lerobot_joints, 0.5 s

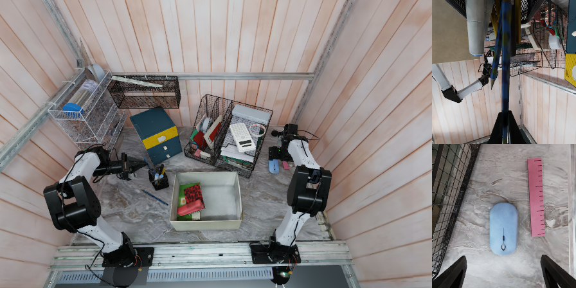R joints -12 106 85 -49 -1 -5, 420 -392 105, 34 -5 -94, -11 -99 1, 84. L joints 21 99 74 -77 76 -73, 327 256 211, 29 -92 -25, 96 28 10, 7. Camera -120 -55 886, 63 -1 -77, -2 -100 0
{"right_j1.pos": -12.0, "right_j2.pos": 106.0, "right_j3.pos": 85.5, "right_j4.pos": -48.8, "right_j5.pos": -1.2, "right_j6.pos": -5.5, "right_grip.pos": 87, "left_j1.pos": 20.9, "left_j2.pos": 98.8, "left_j3.pos": 74.4, "left_j4.pos": -76.9, "left_j5.pos": 75.6, "left_j6.pos": -72.7, "left_grip.pos": 7}

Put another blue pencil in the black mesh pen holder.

{"right_j1.pos": -12.0, "right_j2.pos": 106.0, "right_j3.pos": 85.5, "right_j4.pos": -48.8, "right_j5.pos": -1.2, "right_j6.pos": -5.5, "right_grip.pos": 88, "left_j1.pos": 20.4, "left_j2.pos": 104.8, "left_j3.pos": 67.3, "left_j4.pos": -61.6, "left_j5.pos": 75.6, "left_j6.pos": -73.0, "left_grip.pos": 4}
